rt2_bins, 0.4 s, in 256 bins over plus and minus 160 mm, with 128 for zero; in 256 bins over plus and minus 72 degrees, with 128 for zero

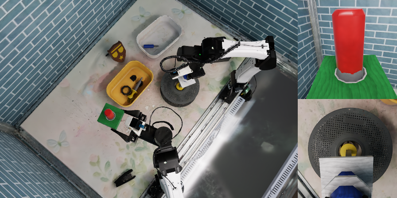R 211 -120 220, 12 22 -97, 87 -50 -1, 31. L 276 254 436, 97 24 0, 24 -97 2, 72. Camera 72 344 1417, 17 -21 -96, -79 -62 0

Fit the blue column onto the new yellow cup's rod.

0 131 132 121 128 128 128 255 128 128 128 128 128 128 171
